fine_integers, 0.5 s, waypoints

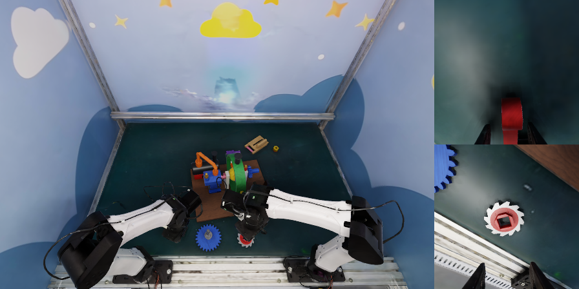R 110 -73 102, -2 -6 -100, 64 -77 3, 43. L 135 200 15, 3 9 -100, 92 -38 -1, 36. Camera -132 60 879, 64 -2 -77, -1 -100 2
11036,-7256,10181,29117,10520,-614,4336,13518,20045,1455,-25641,-17145,-1104,3606

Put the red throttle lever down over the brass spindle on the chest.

10849,-7058,8970,29502,10402,-87,4418,13522,20050,1455,-25640,-17144,-1110,3684
